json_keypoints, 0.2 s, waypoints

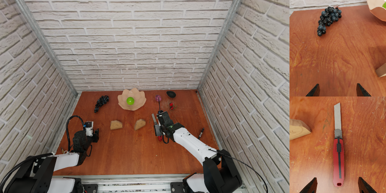R 323 -171 108, 51 12 -85, 19 -98 -3, 59. L 342 285 72, 89 -2 -45, -5 -100 -5, 50. Camera -74 -63 870, 67 -1 -74, -2 -100 -1
{"right": {"points": [261.4, -186.1, 209.5, 315.4, -132.6, 108.6, 330.5, -210.2, 106.5]}, "left": {"points": [235.0, 287.5, 126.1, 340.7, 250.0, 70.8, 344.0, 319.8, 74.1]}}

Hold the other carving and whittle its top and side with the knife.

{"done": true}
